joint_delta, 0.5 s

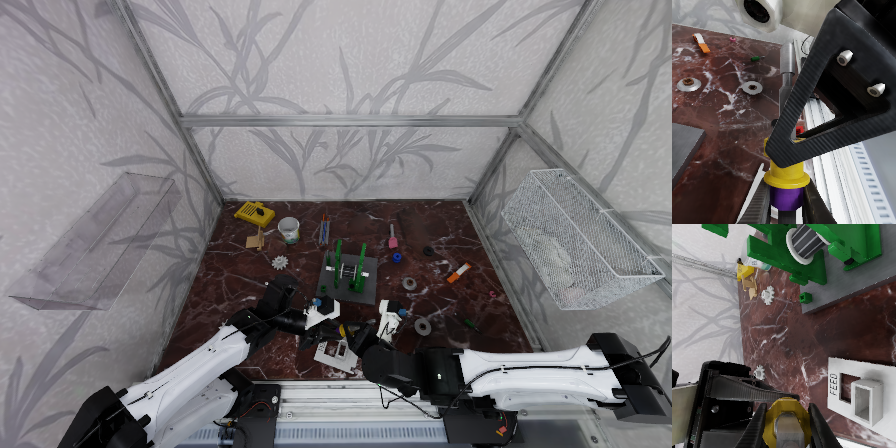R joints 85 71 41 -11 37 98, 133 19 171, 66 54 -52, -17 -57 -80, 29. L joints -33 60 25 -9 55 25, 131 53 152, -10 -91 -40, -98 3 20, 21. Camera -51 61 800, 64 -1 -77, -1 -100 0

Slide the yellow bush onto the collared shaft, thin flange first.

R497518502514484447489 L495501502506508494489
